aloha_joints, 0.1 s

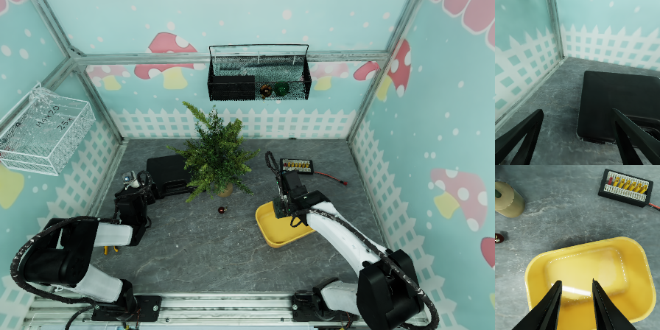R joints 24 73 51 -38 7 10, 297 -195 123, 49 9 -87, 20 -98 2, 38. L joints -3 90 22 51 -23 -6, 389 343 111, 91 33 -27, 34 -94 0, 91. Camera -124 -66 873, 63 0 -78, 0 -100 0
[-0.059, 1.564, 0.378, 0.896, -0.405, -0.108, 1.00, 0.415, 1.280, 0.894, -0.661, 0.117, 0.177, 0.42]

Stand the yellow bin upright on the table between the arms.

[-0.059, 1.564, 0.378, 0.896, -0.405, -0.108, 1.00, 0.284, 1.297, 0.957, -0.772, -0.038, -0.021, 0.44]
